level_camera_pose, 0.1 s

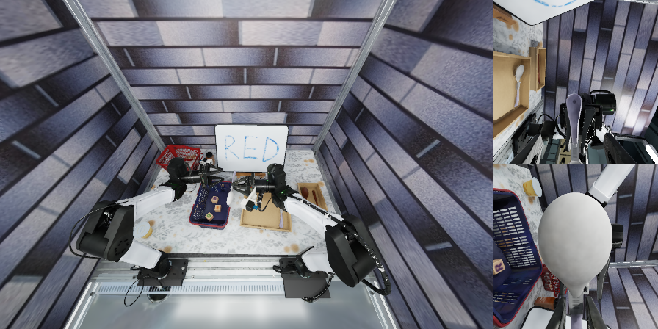R -52 542 324, -99 12 7, -11 -98 14, 20. L -119 550 388, 99 6 13, 4 -99 13, 61. Camera 799, 0 77 63, 100 0 0
R487635331401512507489402514020 L470638347599506513504401513061

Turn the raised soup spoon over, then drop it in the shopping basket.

R486633330400501500499400501000 L475633344600501502501400501061
